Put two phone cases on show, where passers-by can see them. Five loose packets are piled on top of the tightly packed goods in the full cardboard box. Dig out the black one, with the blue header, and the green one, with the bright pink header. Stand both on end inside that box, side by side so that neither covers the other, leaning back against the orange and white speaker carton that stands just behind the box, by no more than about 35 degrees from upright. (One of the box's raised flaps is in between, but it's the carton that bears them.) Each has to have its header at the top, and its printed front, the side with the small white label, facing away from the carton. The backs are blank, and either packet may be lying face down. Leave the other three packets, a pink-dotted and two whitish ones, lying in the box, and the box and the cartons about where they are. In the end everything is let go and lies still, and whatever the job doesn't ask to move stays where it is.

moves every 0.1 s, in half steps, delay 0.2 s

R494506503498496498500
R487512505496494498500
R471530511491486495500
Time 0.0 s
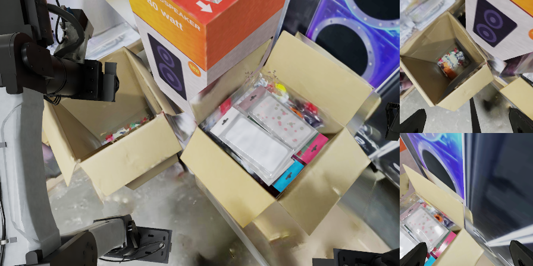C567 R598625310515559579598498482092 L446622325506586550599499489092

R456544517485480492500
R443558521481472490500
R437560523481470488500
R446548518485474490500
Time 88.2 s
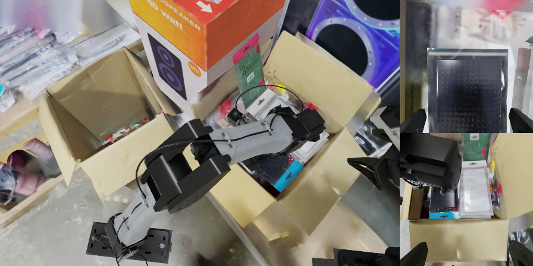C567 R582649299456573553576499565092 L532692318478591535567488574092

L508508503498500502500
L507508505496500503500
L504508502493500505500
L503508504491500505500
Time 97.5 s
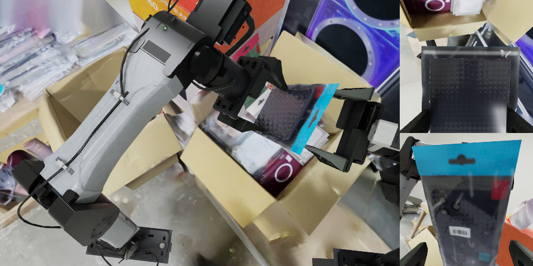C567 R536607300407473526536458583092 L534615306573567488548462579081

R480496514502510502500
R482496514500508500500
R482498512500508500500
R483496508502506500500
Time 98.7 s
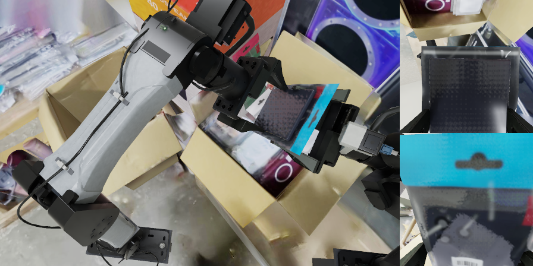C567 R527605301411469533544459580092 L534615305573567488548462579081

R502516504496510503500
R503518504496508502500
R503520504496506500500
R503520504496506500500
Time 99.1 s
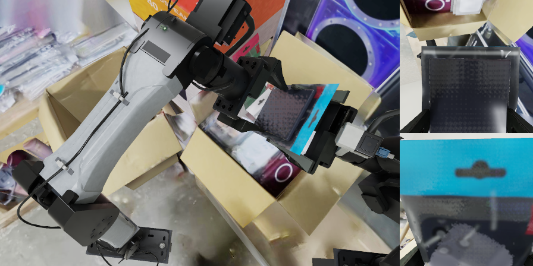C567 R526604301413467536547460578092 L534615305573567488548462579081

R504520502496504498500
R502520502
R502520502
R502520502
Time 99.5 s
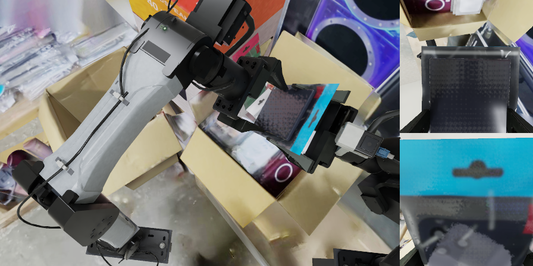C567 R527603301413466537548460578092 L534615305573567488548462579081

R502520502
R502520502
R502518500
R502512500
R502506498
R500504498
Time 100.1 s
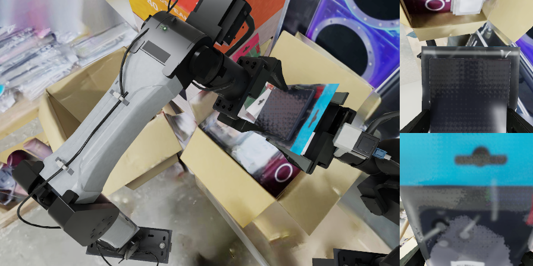C567 R527606302413468538549461578092 L534615305573567488548462579081

R500504498
R500504498
R500504498
R500504498
R500504498
R500504498
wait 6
R500500496500498500476
R500500498500498500476
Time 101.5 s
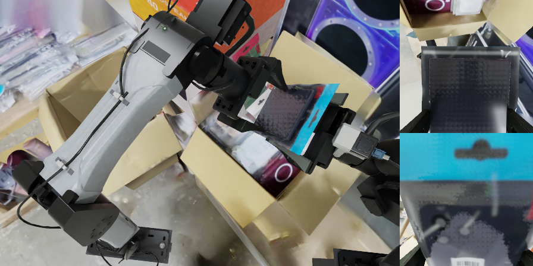C567 R527606303414468540550461577087 L534615305573567488548462579081

R498502496500496498487 L502498504
R498500496500496498487
R500500498500496498487
hold
R500500498
R500498500
L500498504500498500514
L500498504500498500512
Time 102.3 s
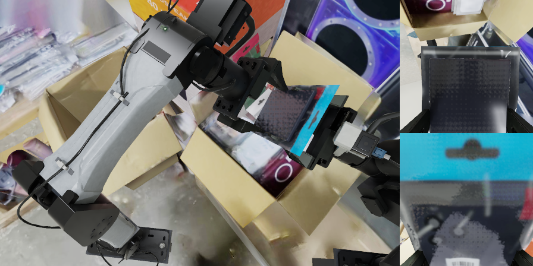C567 R528606303415467541551462577081 L534615305573567488548462579081

R500498498 L493496505500498500508
L485494504
R504500498 L469490504504502500500
R508502497 L457486503508506501500
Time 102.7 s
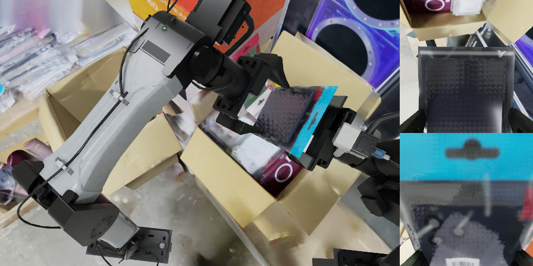C567 R527606302413468539549461578081 L532615307573567489547462580091

R514510500 L447488486518514502500
R522510503 L443488471526522503500
R521514511498504504490 L435490452538528504500
R516518518492506501490 L428498441545532509500
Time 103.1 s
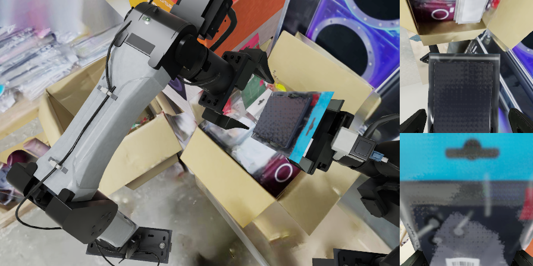C567 R528609301412470537547461579081 L525615307571570490549461578091

R501530538482512498490 L425512437547534514500
R491542559474516495490 L424522441548534516500
R483552578468522494490 L435528452542530517500
R478548586466526496490 L444526459536526516500
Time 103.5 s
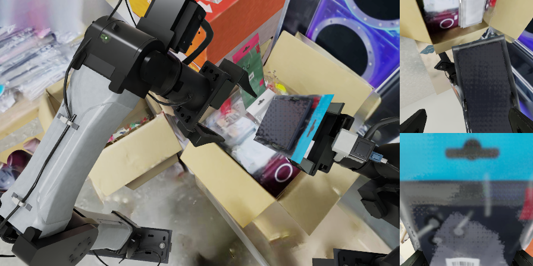C567 R528615303412475541547464581081 L514613298569573497559447560091

R481522578474526499490 L455524469526520515500
R477510576478524499490 L465524474519516512500
R474512580478524499490 L470522478515514512500
R473514577478524499490 L474522481511512511500
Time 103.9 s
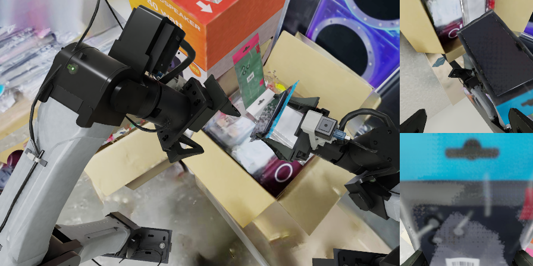C567 R525628313415491553553476581081 L508614293566575502566441546091

R472520579476524499490 L482520484507508509500
R470520581476524499490 L486518486503506508500
R473516577478524499490 L487516488501506508500
R473520577476524499490 L489516489501506506500
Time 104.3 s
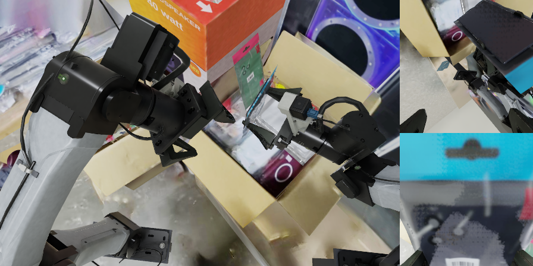C567 R520637324421506561560486579081 L506615292564577504569440541091

R471522577476524499490 L491514489501504506500
R473518573478524499490 L491514489499504506500
R473526571480522500490 L491514489499504506500
R471530571480522500490 L491514489499504506500
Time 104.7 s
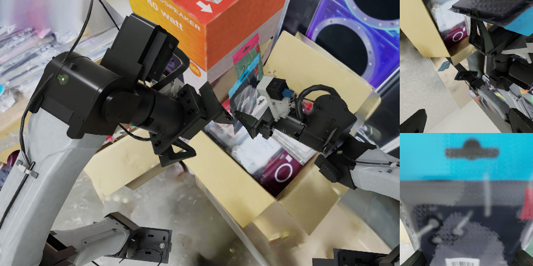C567 R517645332427519566566494575081 L506615292564577504569440540091

R477524560484518500490 L491514489499504506500
R480532552488516499490 L491514489499504506500
R480536550490514499490 L493512491
R481524540494510501490 L495508493
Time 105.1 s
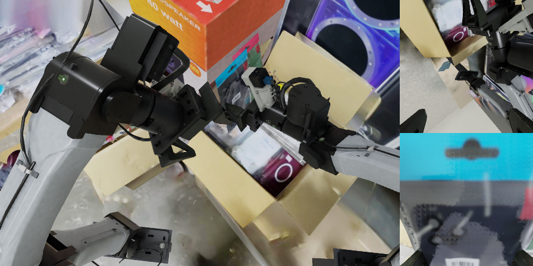C567 R514654339433529568571499570081 L505616292563578503570441540091

R484530532496508500490 L498504496
R485524528498506502490 L498502496
R484526530500506502490 L498502496
R487510527502506502490 L498502496
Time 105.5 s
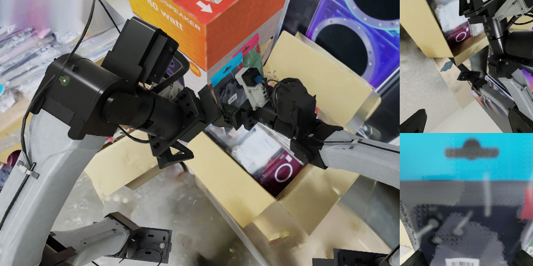C567 R513663342436536568573501568081 L505616291562578503571442540091

R487504525504504502490 L498502496
R487496525505504505490 L498502496
R485502524503504504490
R487504525504504502490
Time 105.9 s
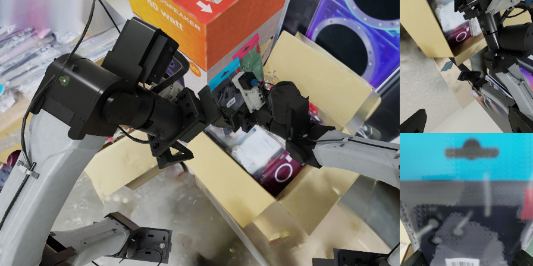C567 R513667343436537568573501568081 L504616291562578503571442540091

R487500525504504502490
R487490523505504505490
R487490523505504505490
R487494523505504505490
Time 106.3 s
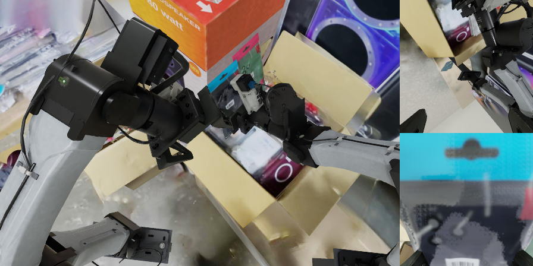C567 R512671343437539567573502568081 L504617291562578503571442540091

R487498523506504503490
R487494523506504503490
R487486523505504505490
R487482523507504505490
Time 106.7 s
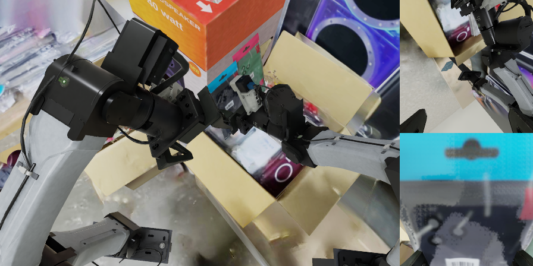C567 R512673343437540567573502568081 L504617291562578503571442540091

R489480521507504505490
R489482521505504505490
R489484521505504505490
R489484521505504505490
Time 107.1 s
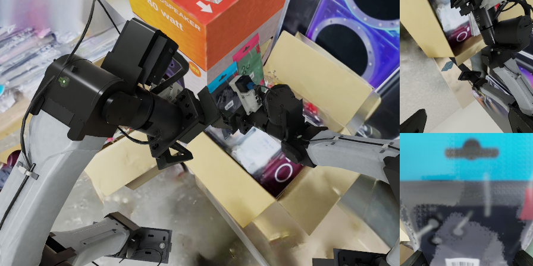C567 R512672343437539567573502568081 L504617291562578503571442540091

R489484521505504505490
R489484521505504505490
R489484521505504505490
R492486515506504503490
R497492510
R498498504
R498498504
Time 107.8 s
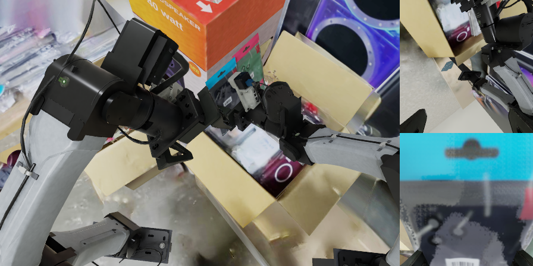C567 R511670346437537569574501567081 L504617291562578503571442540091

R498498502
R498498502
R498498502
R498498502
R498498502
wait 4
R498504502
R498508502
R496516502496500498490
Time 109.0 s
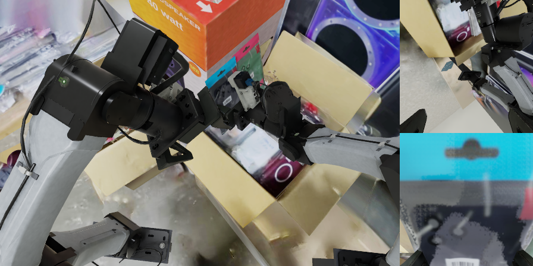C567 R511670346438536569574501567081 L504617291562578503571442540091

R496520502
R496522502494500497490
R498528502495500495490
R498524500495500495490
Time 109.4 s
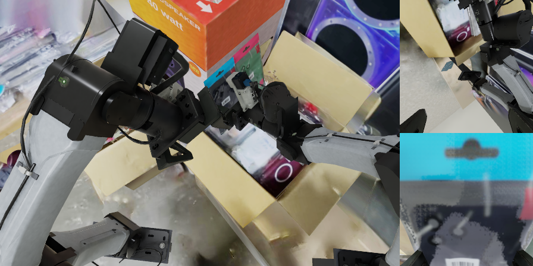C567 R510673347438537569574501567081 L504617291562578503571442540091

R500520498494500497490
R500514498
R502514498
R502514496496500498514
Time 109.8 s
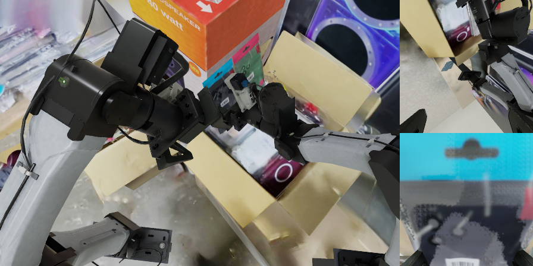C567 R510674347438538569574501567081 L504617291562578503571442540091

R502514496496500498512
R505514495496500498508
R505512495
R509508489
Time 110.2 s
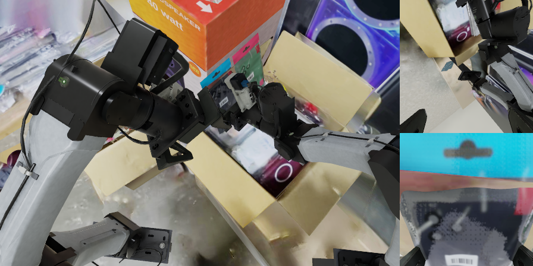C567 R509674347438538569574501567091 L504617291562578503571442540091

R514504486
R521498478
R528492471
R541476457
R552454450
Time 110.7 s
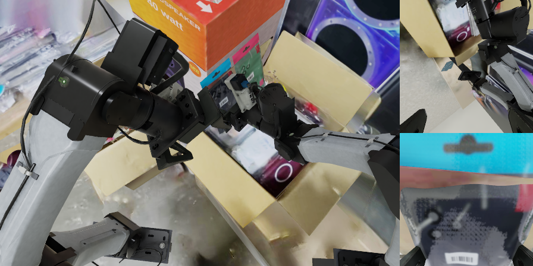C567 R510676346438539568574501567091 L504617291562578503571442540091

R561444443
R566444439
R559462445
R561468445
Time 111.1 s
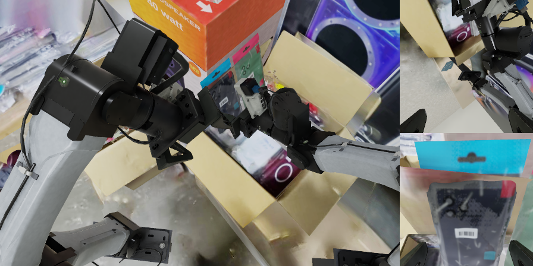C567 R517667338438538569574501567091 L504617291562578503571442540091

R567472444
R569472442
R554478456
R545486461
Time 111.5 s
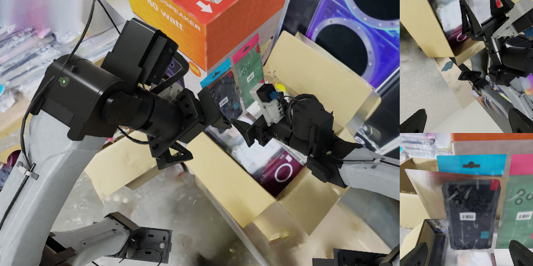C567 R525659330439538569575501566091 L504617291562578503571442540091

R543498461495498495500
R543500461495498495500
R538494466
R536498470
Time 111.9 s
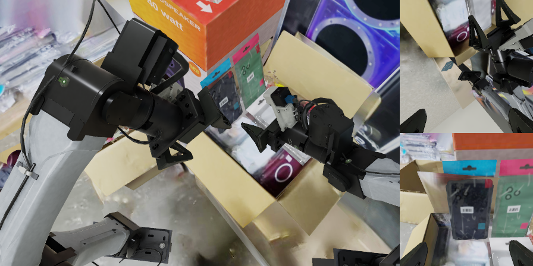C567 R529656325439538569575501566091 L504617291562578503571442540091

R533508474
R531510476
R529510475
R529508473
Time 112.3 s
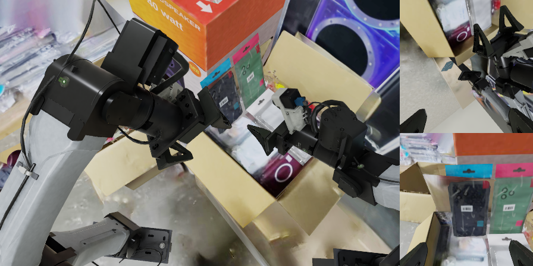C567 R531654324438538569575502566091 L504617291562578503571442540091

R529508473
R527510479
R522516483
R520520484497498496500
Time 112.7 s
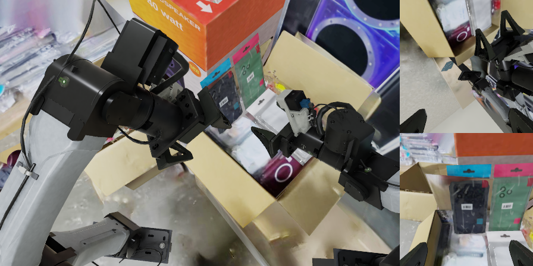C567 R533652322438537569575502566091 L504617291562578503571442540091

R520520484497498496500
R520518484497498496500
R520518486
R520518486
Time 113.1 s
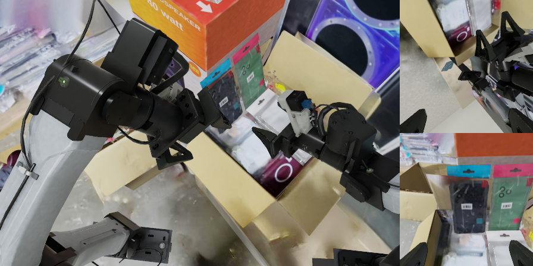C567 R533653322438537569575501566091 L504617291562578503571442540091

R520518486
R518518486
R518518486
R513512490
R511510489
R513510490
R511510489
